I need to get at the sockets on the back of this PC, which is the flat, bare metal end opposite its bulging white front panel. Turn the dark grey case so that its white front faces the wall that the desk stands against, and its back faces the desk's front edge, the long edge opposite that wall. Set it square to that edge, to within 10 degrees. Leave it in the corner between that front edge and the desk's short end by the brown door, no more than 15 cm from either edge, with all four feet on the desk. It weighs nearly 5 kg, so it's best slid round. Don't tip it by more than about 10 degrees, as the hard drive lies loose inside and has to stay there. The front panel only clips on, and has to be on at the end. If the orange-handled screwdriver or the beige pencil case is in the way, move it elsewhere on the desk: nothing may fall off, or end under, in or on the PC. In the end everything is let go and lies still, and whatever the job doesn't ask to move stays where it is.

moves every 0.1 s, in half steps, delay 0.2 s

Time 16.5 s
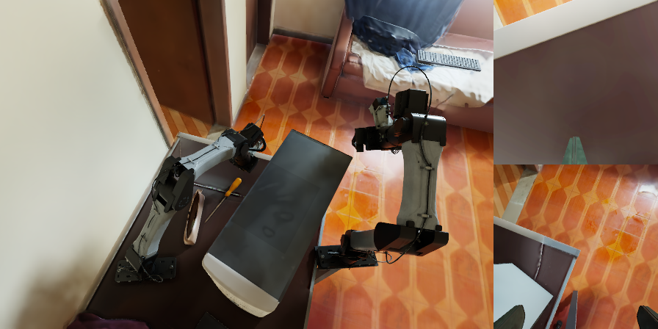C559 R592670373496587550600501507093 L498737390515597520580500440009

L459474441503498497521
L463476448503498497510
L478486467
L484492470
L486496471
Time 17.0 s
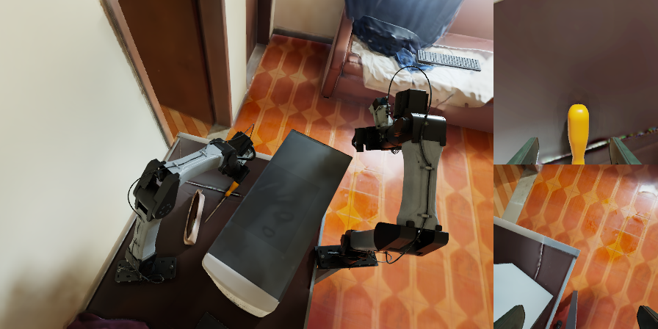C559 R592670373496587550600501507093 L487734378514597520580500440059

L484494470
L490490478
L492492482
L495494485
L495496485
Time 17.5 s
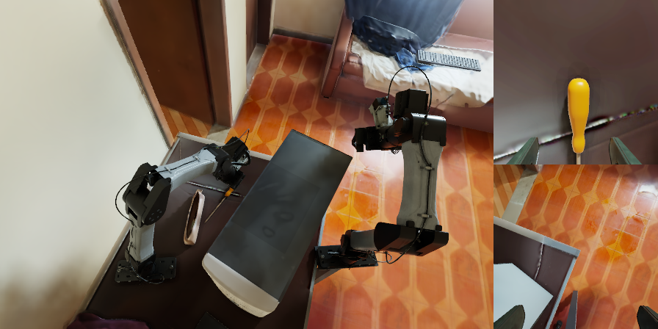C559 R592670373496587550600501507093 L484734373514597519580500440059

L496494486
L495494488
L497494489
L500496494
L503498497
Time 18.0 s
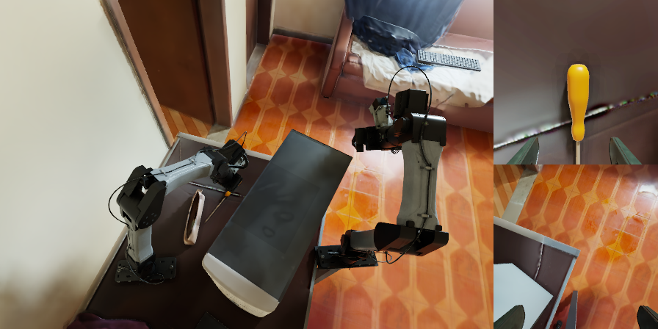C559 R592670373496587550600501507093 L481734370514597519580500440059

L506498500
L504498498
L506496500
L506496500
L504496501
L503496503
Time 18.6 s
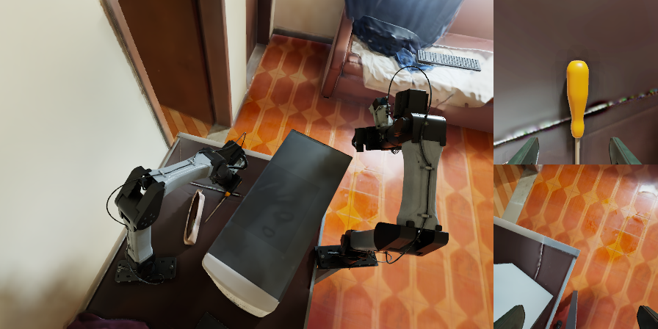C559 R592670373496587550600501507093 L482734369515597519580500440059

hold
hold
L506524508
L511552515
L506574511
